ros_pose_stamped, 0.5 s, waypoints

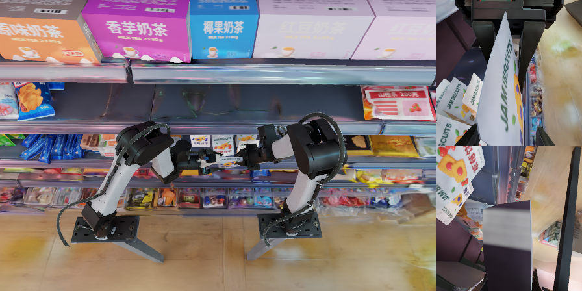R 266 -148 201, 20 66 -73, -95 -6 -31, 25. L 261 -84 200, 15 -95 -28, -95 -6 -32, 52. Camera -181 -45 1111, 49 -3 -87, -2 -100 2
right_pose: {position: {x: 0.2663, y: -0.1477, z: 0.2011}, orientation: {x: -0.715, y: 0.594, z: 0.144, w: 0.339}}
right_gripper: {position: 0.0250}
left_pose: {position: {x: 0.2610, y: -0.0839, z: 0.1996}, orientation: {x: 0.513, y: -0.615, z: 0.516, w: 0.305}}
left_gripper: {position: 0.0521}

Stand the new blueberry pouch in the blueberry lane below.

right_pose: {position: {x: 0.2664, y: -0.1477, z: 0.2012}, orientation: {x: -0.715, y: 0.595, z: 0.143, w: 0.340}}
right_gripper: {position: 0.0167}
left_pose: {position: {x: 0.2628, y: -0.0864, z: 0.1941}, orientation: {x: 0.526, y: -0.610, z: 0.506, w: 0.308}}
left_gripper: {position: 0.0520}
